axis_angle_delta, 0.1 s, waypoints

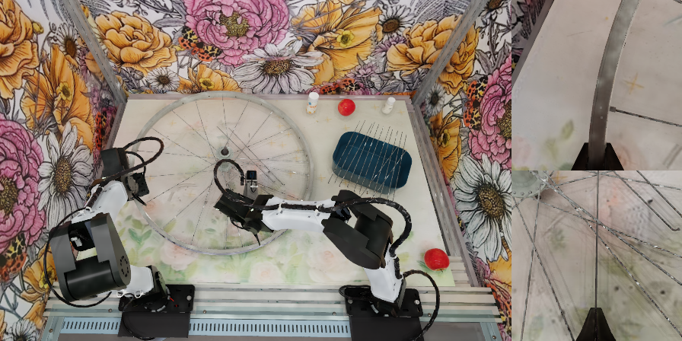R 274 64 41, 59 8 -80, 3 -100 -8, 1. L 307 422 72, 42 24 -87, 38 -92 -7, 13. Camera -124 29 928, 51 1 -86, 2 -100 -1

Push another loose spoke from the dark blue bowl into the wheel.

right position: 0.3 0.1 -0.5; rotation: -0.28 -0.95 -0.10 0.5; gripper: 0.0
left position: 0.0 0.0 0.0; rotation: -0.52 -0.48 0.71 0.2; gripper: 0.8
